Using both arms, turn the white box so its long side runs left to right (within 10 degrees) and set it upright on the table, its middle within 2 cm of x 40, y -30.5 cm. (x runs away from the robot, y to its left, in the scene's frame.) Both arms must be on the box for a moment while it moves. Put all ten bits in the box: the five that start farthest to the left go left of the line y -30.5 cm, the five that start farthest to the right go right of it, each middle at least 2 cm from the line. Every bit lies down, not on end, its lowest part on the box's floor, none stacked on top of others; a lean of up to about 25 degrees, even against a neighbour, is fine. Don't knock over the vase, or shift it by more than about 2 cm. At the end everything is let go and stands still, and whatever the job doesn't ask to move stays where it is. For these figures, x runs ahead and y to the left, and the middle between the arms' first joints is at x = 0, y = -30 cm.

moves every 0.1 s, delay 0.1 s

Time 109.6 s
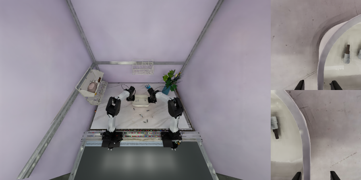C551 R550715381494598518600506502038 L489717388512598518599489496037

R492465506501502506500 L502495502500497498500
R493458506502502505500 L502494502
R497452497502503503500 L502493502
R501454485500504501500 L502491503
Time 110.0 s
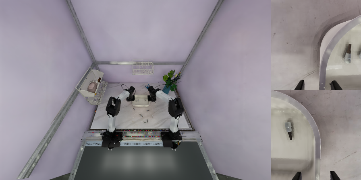C551 R548707383490597521600510501038 L489717387512598518599488499037

R502463482498504500500 L503490504
R503480473498504499500 L503489504
R503496464498504498500 L503489504
R505508454498504497500 L503488504
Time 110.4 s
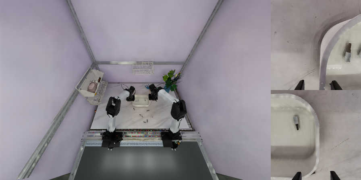C551 R549697378490597521599511498038 L489716387511598517599489499037

R506513455499505497500 L503487504
R505514461501506498500 L503486505
R504513467503507499500 L503486504
R504514468503507499500 L503486504
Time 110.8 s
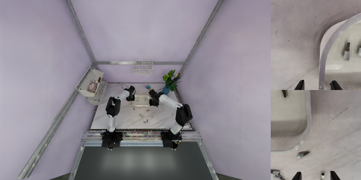C551 R550701361494598517600507496038 L489715387511598517599489499037

R504514468504507499500 L503485504
R503511476503507499500 L503486504
R503512477503507498500 L503485504
R503513477503508498500 L502485503
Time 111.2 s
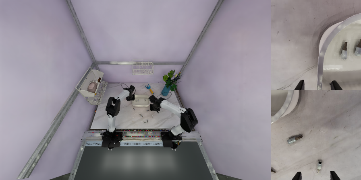C551 R552706349496598518600506492038 L489713387511598517599489499037

R504517475502508497500 L502484503
R504517476502509497500 L503483503
R503517484503509497500 L503482504
R503518488503509497500 L503483503
